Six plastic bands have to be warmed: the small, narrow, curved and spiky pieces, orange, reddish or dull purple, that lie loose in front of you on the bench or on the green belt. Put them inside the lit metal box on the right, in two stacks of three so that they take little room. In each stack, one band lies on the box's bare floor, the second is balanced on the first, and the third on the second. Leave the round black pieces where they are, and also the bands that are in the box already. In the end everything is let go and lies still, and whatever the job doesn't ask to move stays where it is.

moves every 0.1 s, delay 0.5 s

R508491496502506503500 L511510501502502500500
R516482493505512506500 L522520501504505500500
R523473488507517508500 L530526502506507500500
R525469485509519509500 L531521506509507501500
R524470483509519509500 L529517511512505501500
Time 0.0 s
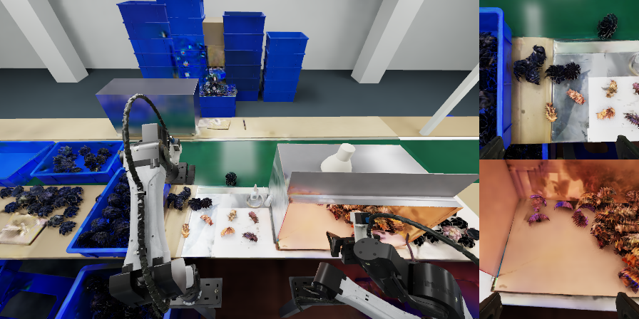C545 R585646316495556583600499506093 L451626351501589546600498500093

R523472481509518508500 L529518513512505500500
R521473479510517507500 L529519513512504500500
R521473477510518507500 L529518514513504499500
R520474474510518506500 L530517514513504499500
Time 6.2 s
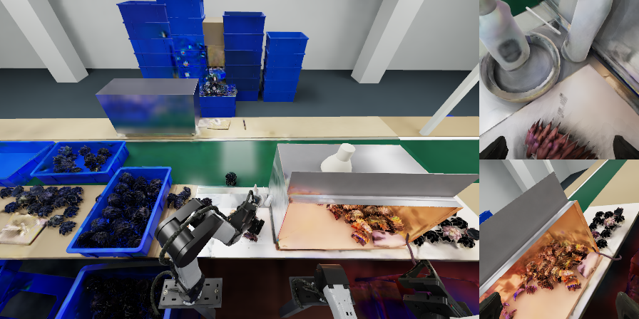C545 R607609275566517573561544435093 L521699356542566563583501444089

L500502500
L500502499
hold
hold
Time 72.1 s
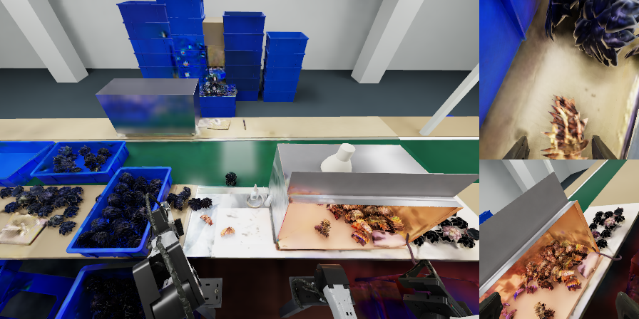C545 R607609275566517573561544435093 L430698343479579558594500535054

L503500505
L504499504
L504499504
L504500503
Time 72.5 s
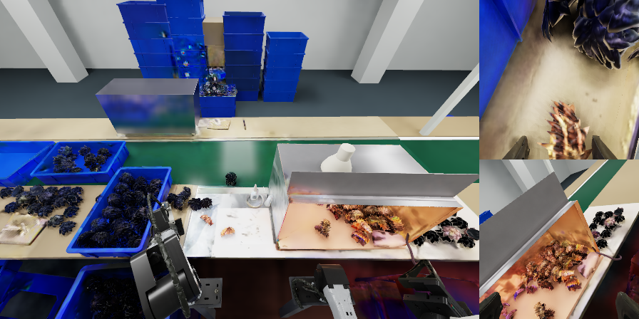C545 R607609275566517573561544435093 L429699344479579558594500535054

L504500503
L504500502
L503500502
L502500501
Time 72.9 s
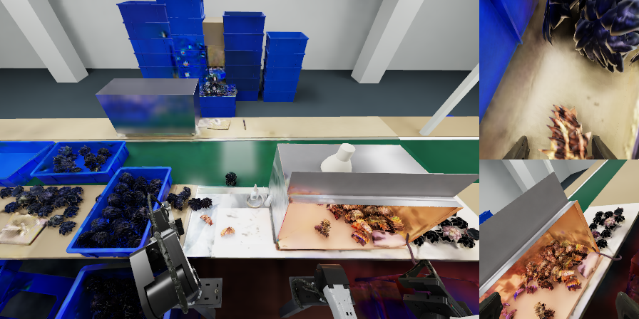C545 R607609275566517573561544435093 L429699345478578559594500534054

hold
hold
hold
hold
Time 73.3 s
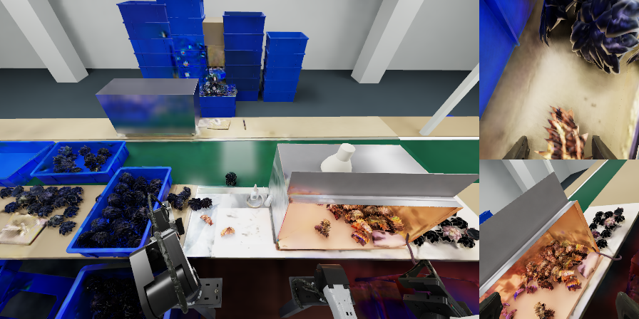C545 R607609275566517573561544435093 L430699345479578559594499533054

L500500500500499500461
L500500500500499500461
L499500500500499500479
L498500500500499500479
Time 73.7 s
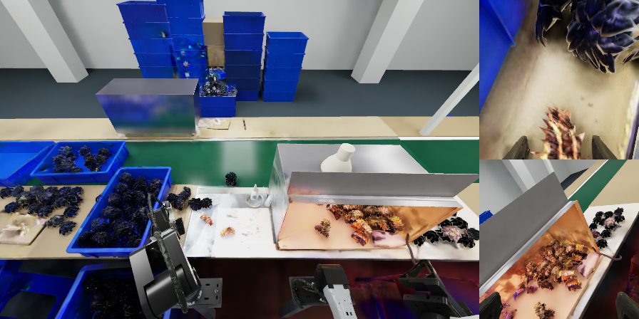C545 R607609275566517573561544435093 L430699346480578560595499532054

L498500500500499500479
L500485499
L502471499
L513462496501501501490
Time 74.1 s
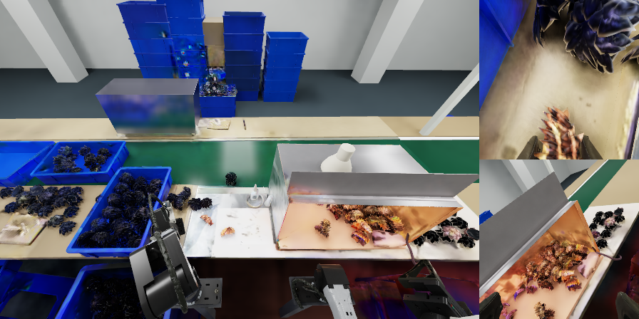C545 R607609275566517573561544435093 L431699346481578560595499532037

L523462494501502501490
L533476485498503499490
L536486479495502498490
L536491476495502498490
L536493475496501499490
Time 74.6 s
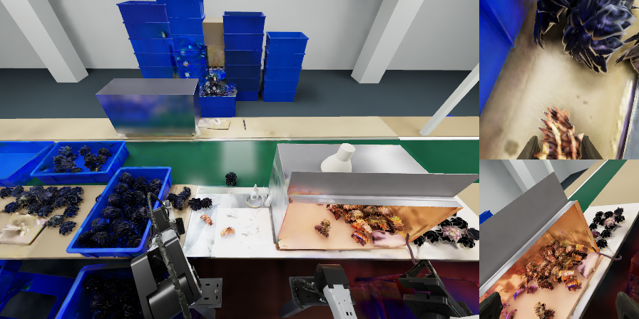C545 R607609275566517573561544435093 L431692346480576562595500531037

L535495475497501499490
L535499474496500499490
L533504472496499500490
L531505472496497501490
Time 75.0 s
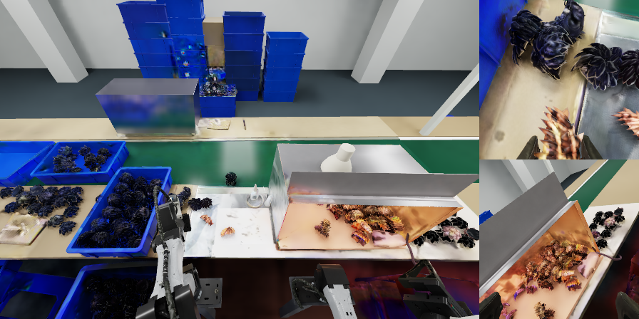C545 R607609275566517573561544435093 L446683344486573567598499521037

L526506473497496502490
L521505475497494502490
L517502478500492503490
L517498482502491503490
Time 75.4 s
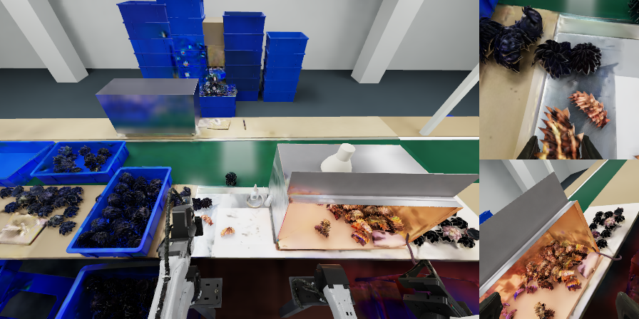C545 R607609275566517573561544435093 L460679340494570571599498511037

L518494485504491503490
L518488489506491502490
L520485491508491500490
L522485492509492499490
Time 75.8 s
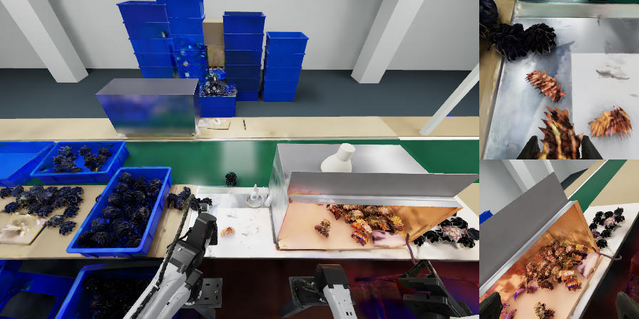C545 R607609275566517573561544435093 L475681332501573569600497501037

L524486492509494499490
L526486493509495499490
L527485494509496499490
L529485494509497499490
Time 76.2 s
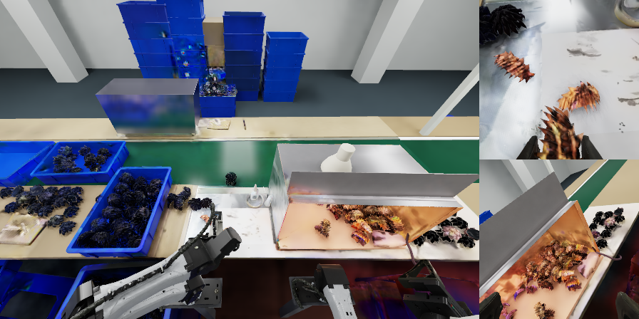C545 R607609275566517573561544435093 L486682326502574568600501496037

L530486494509499499490
L531486494509500499490
L532487494509501499490
L534487494509501499490
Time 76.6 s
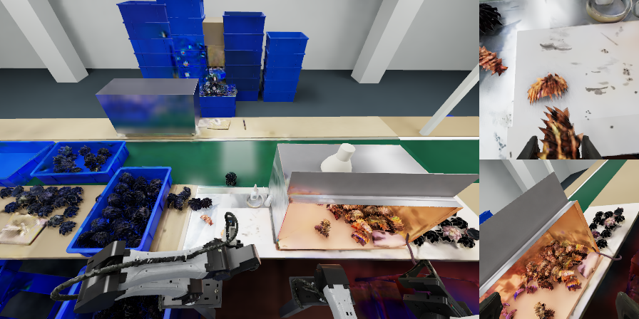C545 R607609275566517573561544435093 L498682321503572569600502494037

L536487494509502499490
L538487495508503499490
L538487496508503499490
L538487496508504500490
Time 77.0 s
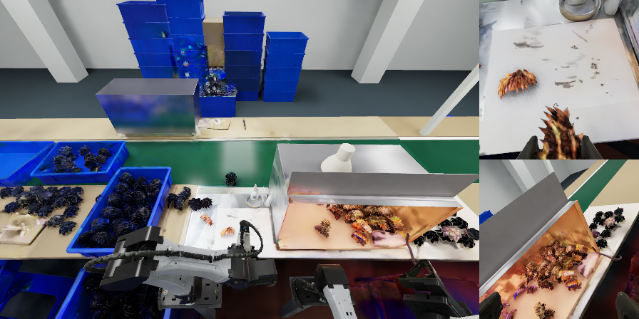C545 R607609275566517573561544435093 L510681316506570571600502490037

L538488497508504501490
L538489498508504501490
L539490501507505502490
L540490503507506502490
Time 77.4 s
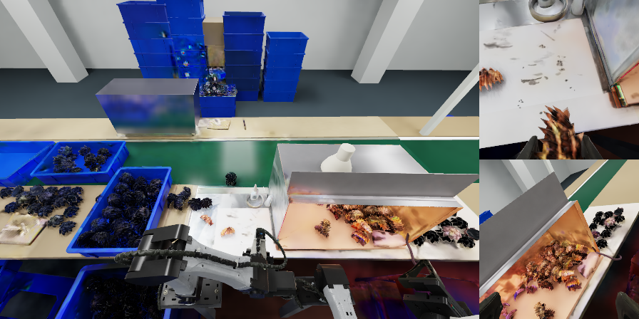C545 R607609275566517573561544435093 L524681312511568573599499486037

L540490508506506503490
L540491512505505504490
L538493520503504504490
L534496527501503505490
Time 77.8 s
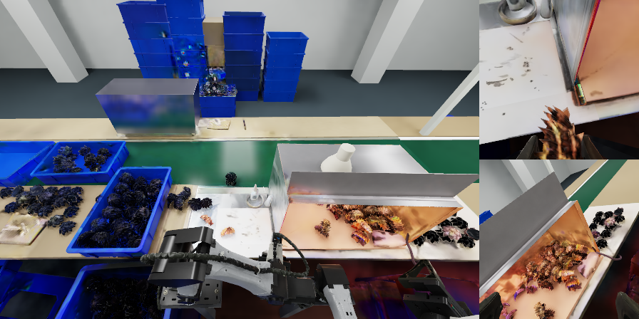C545 R607609275566517573561544435093 L537680310515567573598498481037

L529500533498503506490
L526502535496503507490
L524505536495503506490
L522508536494502506490
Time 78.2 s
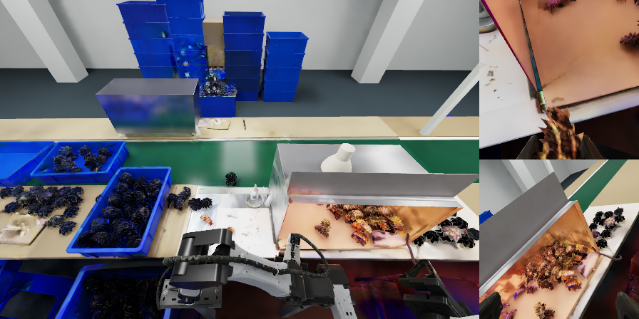C545 R607609275566517573561544435093 L553679312520565573597497476037

L519512535493502506490
L517514532494501506490
L511511523495502506490
L508512517496502505490
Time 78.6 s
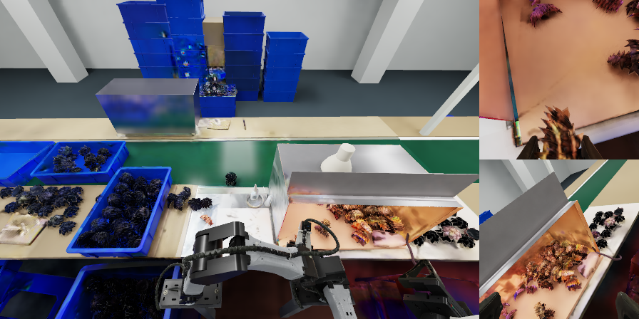C545 R607609275566517573561544435093 L561680322519569570597498476037

L505512514497501505490
L505512513498501504490
L503511514498500504490
L502509512499500503490
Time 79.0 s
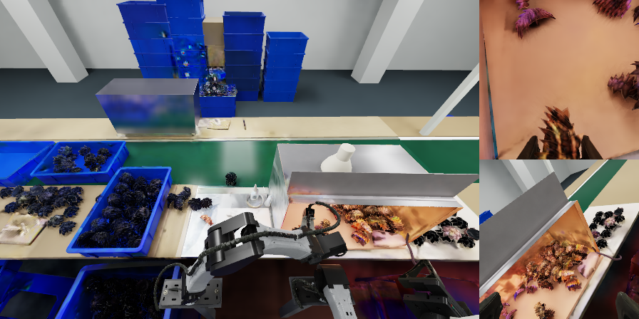C545 R607609275566517573561544435093 L567684333516574565597498477037

L502506511
L501506508
L501507507
L500508506
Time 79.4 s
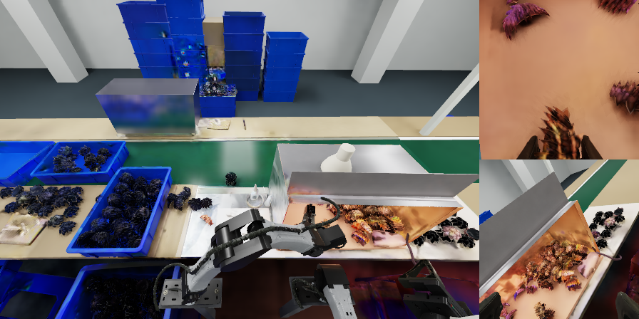C545 R607609275566517573561544435093 L569688336515577562597500476037

L499508506
L498506506500499503490
L497505506500499503490
L496504505500499503490
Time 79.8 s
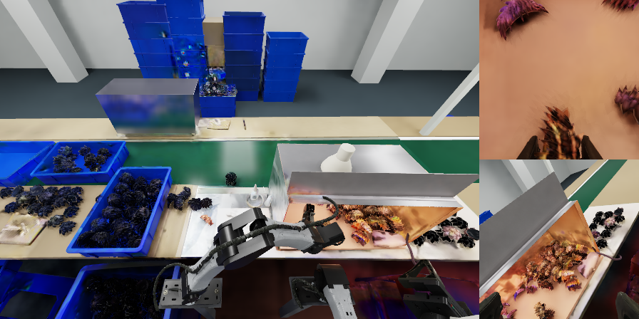C545 R607609275566517573561544435093 L570690337516577561597499476037

L497502505501499503490
L497501505501499503490
L497501505501499503490
L496501504501499503490
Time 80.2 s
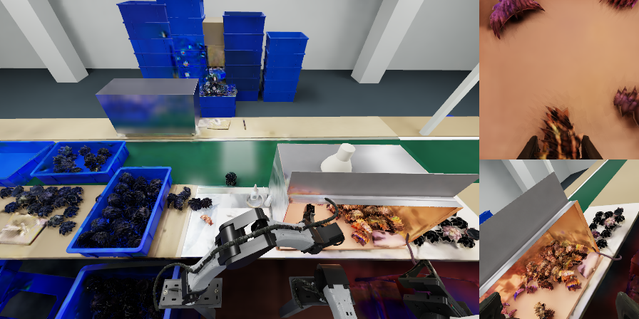C545 R607609275566517573561544435093 L570692338516577561597499476037

L495500503501500503490
L496500502
L497500501
L498499501
L498499501
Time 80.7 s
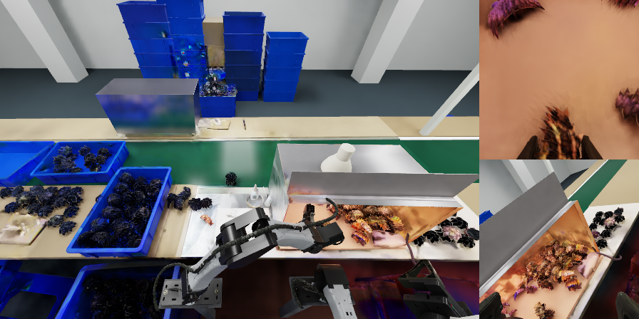C545 R607609275566517573561544435093 L570692338516578561597499477037

L499499501
hold
hold
hold
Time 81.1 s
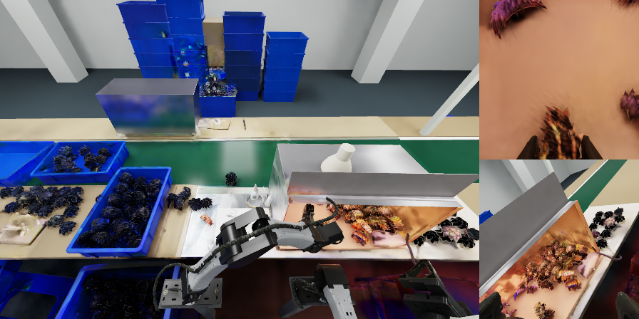C545 R607609275566517573561544435093 L569692339514578561597501476037

hold
L500502500
L500504500
L500506500
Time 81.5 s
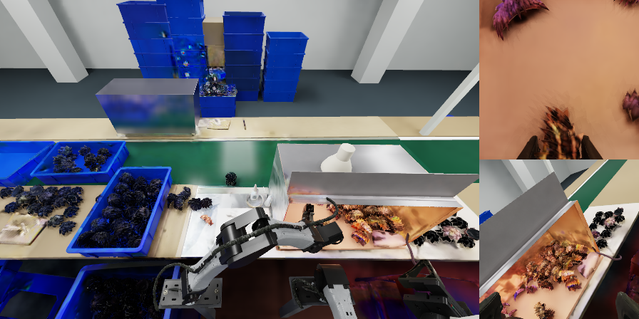C545 R607609275566517573561544435093 L569692339514578562597502476037

L500508500
L500509500
L500510500
L499510499
L498509499
L498508499
L497508499
L497508499
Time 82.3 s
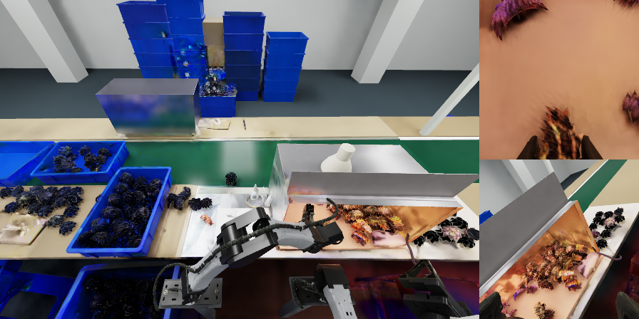C545 R607609275566517573561544435093 L570693339514577562597501476037

L497508499
L497507499
L498506499
L499504499
